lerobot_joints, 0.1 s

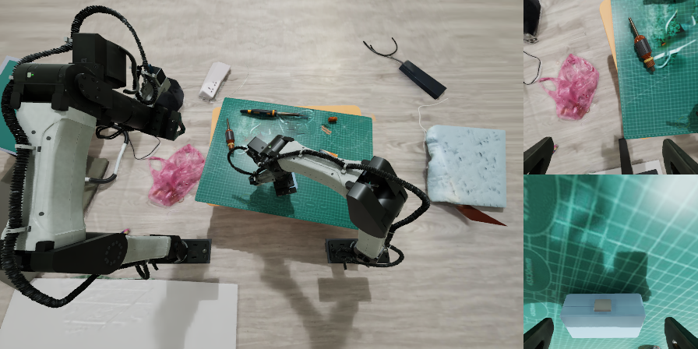R joints 49 118 87 -68 11 -49, 251 -62 324, 5 -23 -97, 99 17 1, 94. L joints -2 90 105 -84 5 14, 329 281 564, 36 -11 -93, -30 -96 0, 94. Camera 39 23 998, 32 0 -95, 0 -100 0
{"right_j1.pos": 49.5, "right_j2.pos": 118.2, "right_j3.pos": 87.3, "right_j4.pos": -67.5, "right_j5.pos": 10.6, "right_j6.pos": -49.1, "right_grip.pos": 100, "left_j1.pos": -2.3, "left_j2.pos": 90.0, "left_j3.pos": 105.0, "left_j4.pos": -83.5, "left_j5.pos": 5.4, "left_j6.pos": 14.1, "left_grip.pos": 100}

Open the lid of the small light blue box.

{"right_j1.pos": 49.6, "right_j2.pos": 119.0, "right_j3.pos": 87.2, "right_j4.pos": -68.6, "right_j5.pos": 10.9, "right_j6.pos": -48.4, "right_grip.pos": 100, "left_j1.pos": -2.3, "left_j2.pos": 90.0, "left_j3.pos": 105.0, "left_j4.pos": -83.5, "left_j5.pos": 5.4, "left_j6.pos": 14.1, "left_grip.pos": 100}
